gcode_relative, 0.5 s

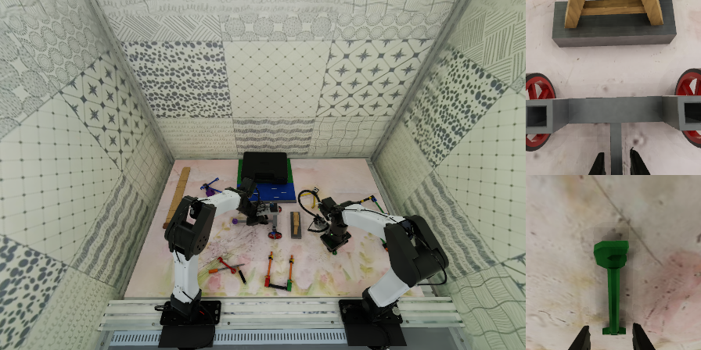R 220 -228 26, -12 -7 -99, 51 -86 0, 31. L 337 46 39, -3 -60 -80, -100 6 0, 19. Camera -99 53 877, 64 0 -77, -1 -100 -1

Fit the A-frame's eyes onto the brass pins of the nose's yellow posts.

T1 G91 G1 X-1.1 Y-0.5 Z-5.8 A0.0 B0.0 C0.0 S31.3
T2 G91 G1 X0.0 Y0.0 Z0.0 A0.0 B0.0 C0.0 S18.8
